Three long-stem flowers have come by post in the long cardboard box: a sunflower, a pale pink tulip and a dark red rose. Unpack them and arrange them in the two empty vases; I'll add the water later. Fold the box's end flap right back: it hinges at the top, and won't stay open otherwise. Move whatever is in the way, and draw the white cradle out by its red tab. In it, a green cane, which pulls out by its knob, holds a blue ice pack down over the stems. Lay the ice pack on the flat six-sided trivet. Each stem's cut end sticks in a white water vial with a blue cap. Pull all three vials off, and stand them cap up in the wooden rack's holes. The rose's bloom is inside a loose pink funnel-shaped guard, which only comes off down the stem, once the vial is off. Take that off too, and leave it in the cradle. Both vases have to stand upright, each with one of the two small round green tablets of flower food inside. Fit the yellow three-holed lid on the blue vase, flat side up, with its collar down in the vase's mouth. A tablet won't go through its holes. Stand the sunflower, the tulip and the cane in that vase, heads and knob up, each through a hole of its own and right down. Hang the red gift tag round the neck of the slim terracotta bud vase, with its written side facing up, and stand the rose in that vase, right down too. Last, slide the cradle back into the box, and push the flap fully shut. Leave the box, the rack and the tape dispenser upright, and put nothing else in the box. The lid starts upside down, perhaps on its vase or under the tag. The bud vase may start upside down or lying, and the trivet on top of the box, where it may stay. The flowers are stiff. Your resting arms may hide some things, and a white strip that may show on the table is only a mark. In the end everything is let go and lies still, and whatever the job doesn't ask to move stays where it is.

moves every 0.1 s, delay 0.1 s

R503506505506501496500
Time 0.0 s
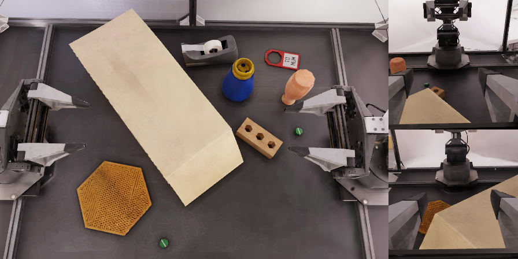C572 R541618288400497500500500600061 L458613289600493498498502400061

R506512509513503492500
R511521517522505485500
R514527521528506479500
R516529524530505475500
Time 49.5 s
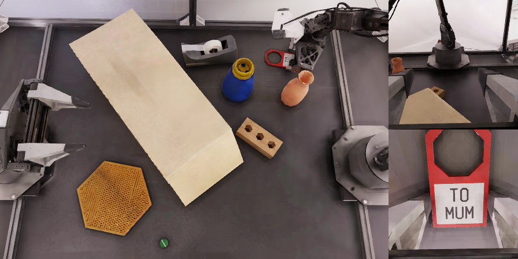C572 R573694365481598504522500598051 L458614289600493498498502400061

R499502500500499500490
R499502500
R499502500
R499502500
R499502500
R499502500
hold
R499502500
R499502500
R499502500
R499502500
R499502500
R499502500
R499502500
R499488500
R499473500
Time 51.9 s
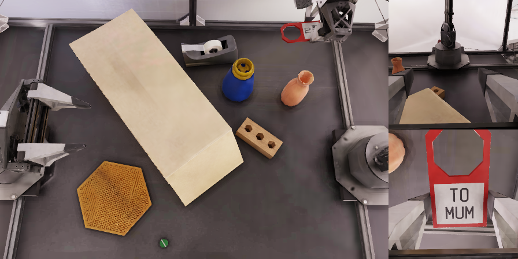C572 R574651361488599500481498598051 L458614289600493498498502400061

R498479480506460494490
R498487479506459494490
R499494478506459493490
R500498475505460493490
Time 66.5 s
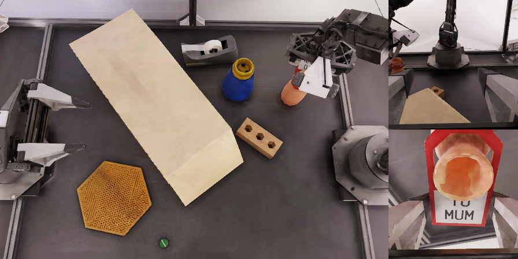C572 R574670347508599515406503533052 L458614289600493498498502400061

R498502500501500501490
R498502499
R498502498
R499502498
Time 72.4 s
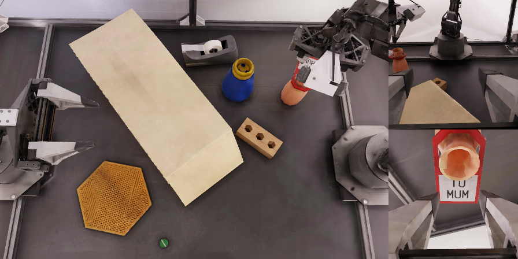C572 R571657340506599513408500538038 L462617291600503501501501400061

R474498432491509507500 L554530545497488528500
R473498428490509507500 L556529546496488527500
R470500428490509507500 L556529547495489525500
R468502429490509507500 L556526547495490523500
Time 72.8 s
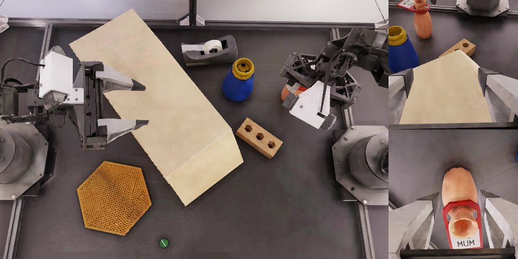C572 R561656318498600503414497551037 L482628305592536513514501401061

R464505431490509507500 L556525547495491521500
R460508433491509507500 L555523547495492519500
R455512437491508506500 L555522548495493516500
R451513439492508506500 L555521548496493514500
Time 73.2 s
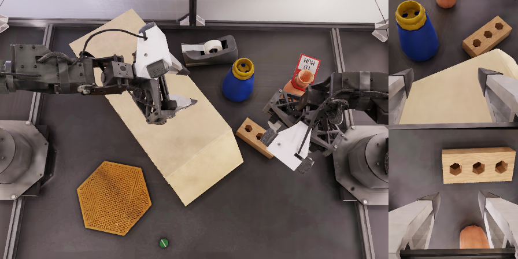C572 R549658294490599493422496563037 L504641320576562519524500403061

R445514444492508507500 L551517545496493511500
R441516447493507507500 L547513542497494509500
R439518449493507507500 L536504533498495506500
R438519451493507507500 L525498525499496503500
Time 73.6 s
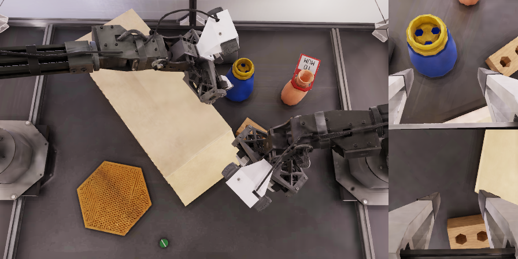C572 R529666275482597486431498572037 L524653334562576520531500405061

R438518451493507507500 L513489516
R438518451493507507500 L505484510
R438518450493507508500 L500481507501499497500
R438517449493507508500 L499482507501499497500
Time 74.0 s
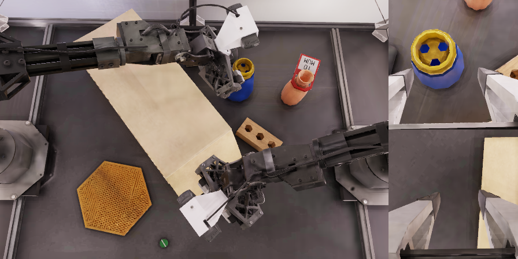C572 R508674260475595482439499579037 L528655337560578520532501405061

R442515452493507507500 L499481507501499497500
R446512456494506507500 L499482506501499497500
R458506465495504506500 L499481506501499497500
R468502474496503506500 L499482506501499497500
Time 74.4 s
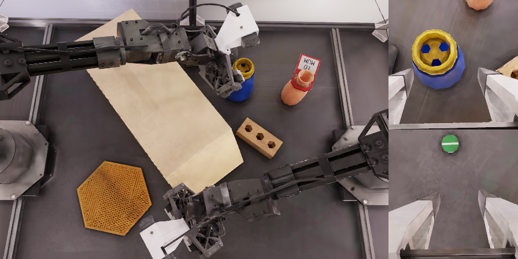C572 R491682247469593479446501584037 L527655337559578520532500405061

R480496483497501505500 L499482506501499497500
R488492489498500504500 L499482506501499496500
R492490492499500503500 L499481506501499496500
R494490492499500503500 L499482505501499497500
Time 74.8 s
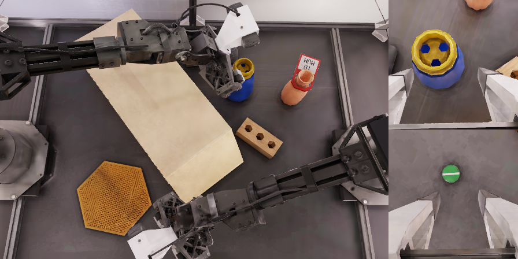C572 R488684245467592478447502585037 L528655337559578520532500405061

R494490492499499503500 L498482506502499497500
R495490492499499503500 L499482505502499497500
R494490492499499503500 L499481506501499496500
R495490492498499503500 L499481505501499496500
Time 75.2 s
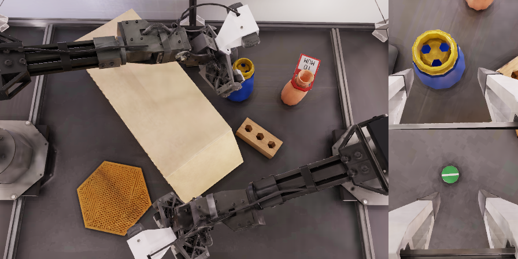C572 R488684245467592479448501585037 L528655337559578521532501405061

R494490492498499503500 L499481505501499497500
R494490493499499503500 L499483505501499497500
R495490493499499503500 L498482506501499497500
R495490493499499504500 L498482506501499497500
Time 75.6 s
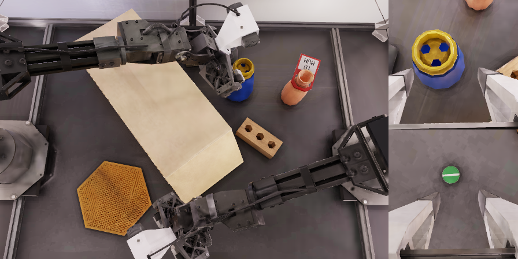C572 R488684245468592478448502585037 L528655337559578520532500405061

R494489493499499504500 L499483505501499497500
R495490493499499503500 L499482505501499497500
R496490493499499503500 L499482505501499496500
R496490493499499503500 L499482505501499496500
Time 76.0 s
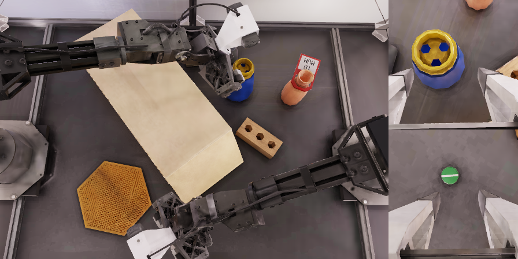C572 R487684245467592478448501585037 L528655337559578520532500405061

R496490493499499503500 L499486505501499497500
R496490493499499503500 L498492506501499499500
R496490493499499503500 L498492505
R496490493499499503500 L498488505
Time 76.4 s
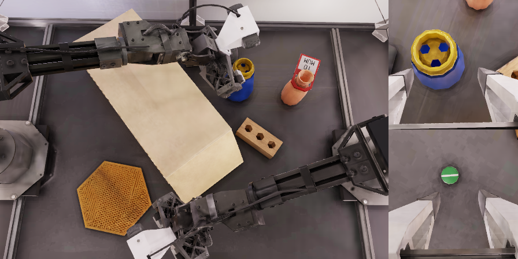C572 R487684245467592479448501585037 L528656337559578520532500405061

R496490492498499503500 L498485505
R496490492498499503500 L498485504
R496490494499499503500 L501486507501499497500
R495491495 L504488510501499496500
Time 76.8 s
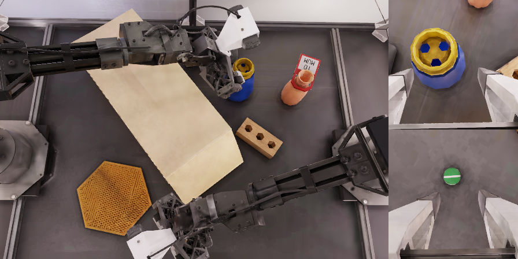C572 R487684244467592478448502585037 L528657337558579520532501405061

R495491495499499503500 L507492513501499495500
R495491495499499503500 L509495515502499495500
R495491495 L510496514502499496500
R495491495 L511495513502499496500
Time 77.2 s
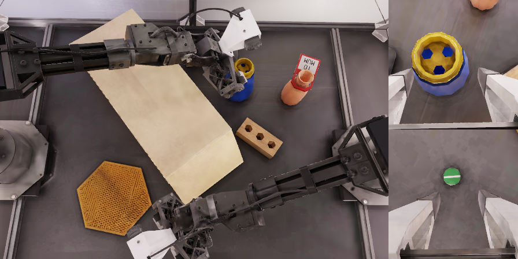C572 R487684244467592478448501585037 L530661339559578520533500405061

R496491495 L510493512502499496500
R496491495 L509493511501499497500
R497491495 L506487511501499497500
R497492496 L502485509501499497500
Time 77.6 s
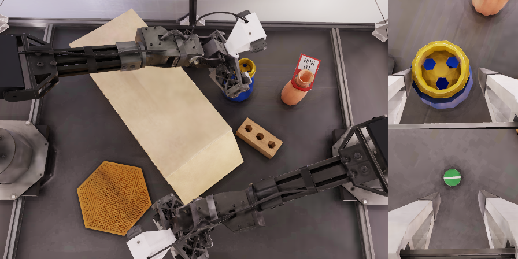C572 R487683244467592478447501585037 L534665341560577521533500405061

R497492496 L499485508501499497500
R497492496 L498486507
R496492497 L499486506
R497492496 L499485504
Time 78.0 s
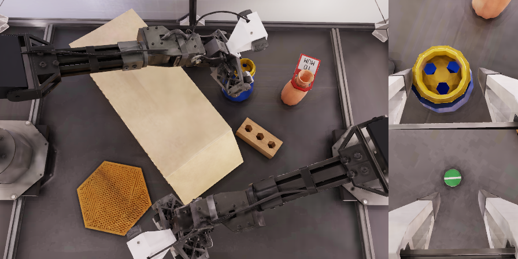C572 R487683244466592478447501585037 L535665341560577521532500405061

R497492497 L499485504
R498493497 L499485504
R497493498 L499486504
R497493497 L499486504
R497493498 L498486504
R497493498 L499485504
R498493498 L499486504
R497493498 L499485504
R498493498 L499486504
R498493498 L499485504
R498494498 L499486504
R497493498 L499486504
R498493498 L499486503
R498495498 L499486503
R498495498 L499488503
R498494498 L499488502
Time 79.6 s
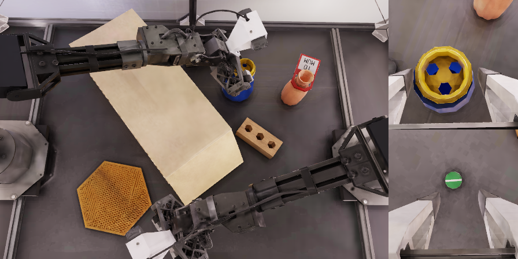C572 R486682243465591477447501585037 L534664342560577521533500406061

R498495498 L499488502
R498495499 L500488501
R498494499 L500488502
R499496500 L499489501
R499496500 L500488502
R500496500 L499488502
R500496500 L500488502
R499496500 L500488502
R499497500 L500488502
R499497500 L499489502
R499497500 L499488502
R499497500 L499491502
R500497500 L500493501
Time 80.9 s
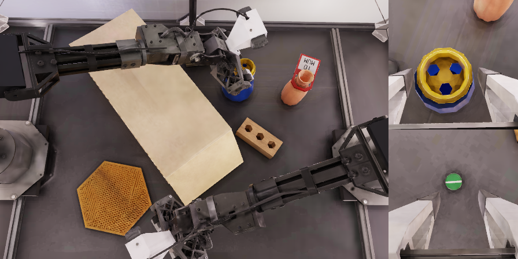C572 R486682243465591477447501585037 L534663342561576521533500406061

R500497500 L499493501
L499494501
L500493501
L500493501
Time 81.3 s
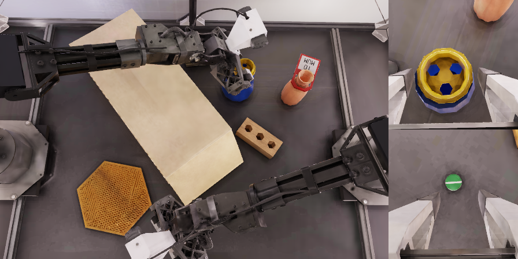C572 R486681243465591477447501585037 L534663342561576522533500406061

L500493501
L499494501
L499494501
L500494501
L500495501
L500495501
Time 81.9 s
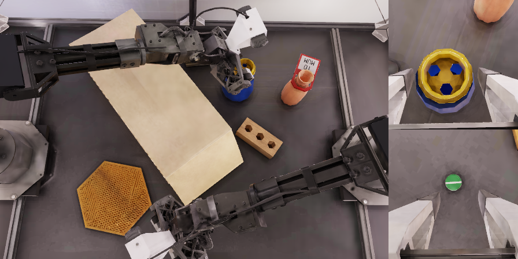C572 R486681243465591477447501585037 L534662342561576522533500406061

L499496501
L499499500
L498503500
L498504500
hold
L500497501
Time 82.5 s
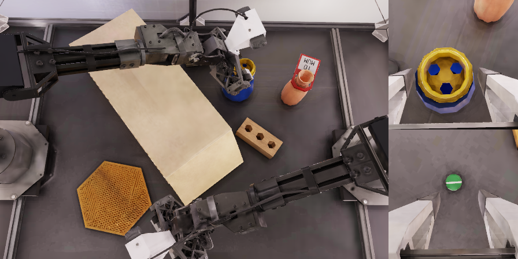C572 R486681243465591477447501585037 L534663342561576522533500406061

L500493501
L500493501
L501493501
L502493502
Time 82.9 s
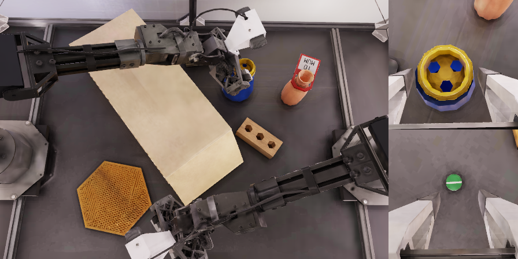C572 R486681243465591477447501585037 L534663342560577521533500406061

L502493502
L501493502
L501493502
L502493501
L502494501
L502494501
L502494501
L502494501
L501495501
L501495501
L501495501
L501495501
L501495501
L501497501
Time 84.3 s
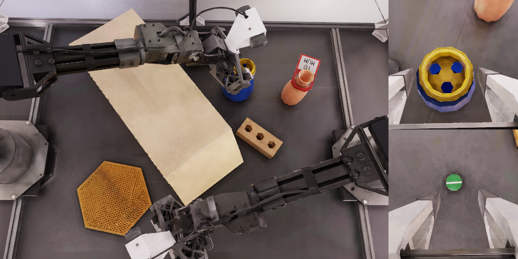C572 R486681243465591477447501585037 L534662342561576522533500406061

L501498501
hold
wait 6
L499506499
L499512498
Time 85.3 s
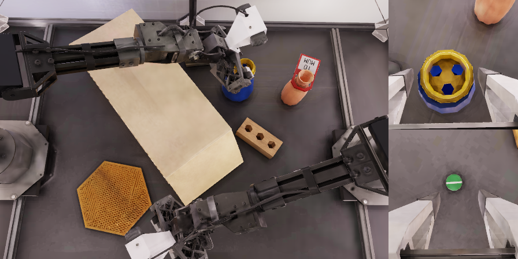C572 R486681243465591477447501585037 L534661343562576522533500406061

L499511498
L498510498
L498505499
L497500499
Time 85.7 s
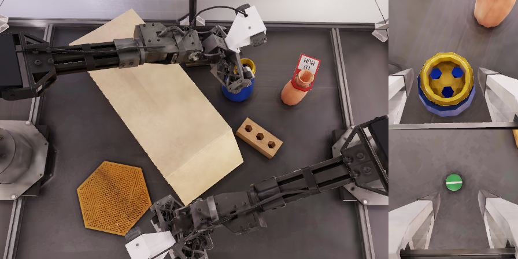C572 R486681243465591477447501585037 L535661343563575522533500406061

L498499498
hold
hold
hold
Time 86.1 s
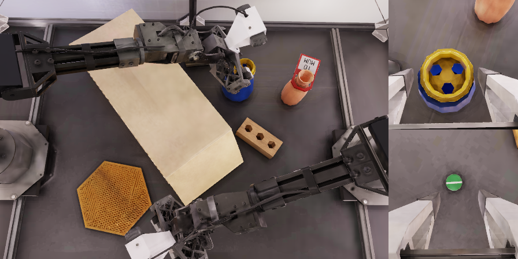C572 R486681243465591477447501585037 L534662343561576522533500406061

hold
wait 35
L500500500500500500477
L501500500500500500477
L500500500500500500487
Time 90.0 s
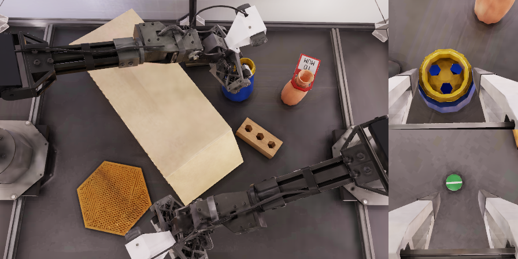C572 R486681243465591477447501585037 L534661342562576522533500406048

L500501501500500500492
L500501501500500500492
L500501501500500500492
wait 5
L500502501
L500502501
L500502501
L499502501
L499502501
L499502501
L499502501
L499502501
L499502501
L499503501500500501514
L499505501499500501514
